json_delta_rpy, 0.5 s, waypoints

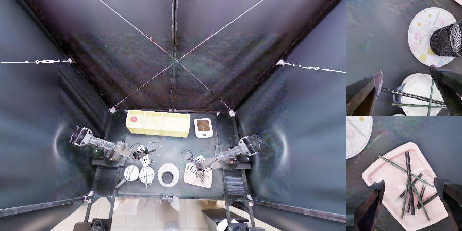R -92 -155 136, 10 16 -98, 74 -67 -3, 59. L -51 146 183, 2 -50 -87, -86 -45 24, 60. Camera -216 3 1248, 44 -1 -90, 2 -100 2

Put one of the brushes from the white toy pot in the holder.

{"right": {"position": {"x": -17.7, "y": -30.5, "z": -0.7}, "rotation": {"roll": -5.9, "pitch": 1.9, "yaw": 2.3}}, "left": {"position": {"x": -30.5, "y": 54.0, "z": 4.4}, "rotation": {"roll": 15.3, "pitch": 1.2, "yaw": 6.6}}}
